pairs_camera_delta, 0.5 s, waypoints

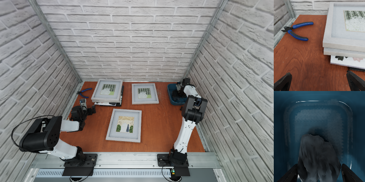R 395 48 947, 3 30 95, 100 1 -3, 74. L -422 135 837, -15 -40 90, 99 -8 12, 93. Camera 802, 1 -63 -78

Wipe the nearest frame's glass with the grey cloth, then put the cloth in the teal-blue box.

R: position x=-4 y=+7 z=+11 rotation rx=+0.5 ry=-1.4 rz=-0.2 grip=-4 | L: position x=+0 y=+0 z=+0
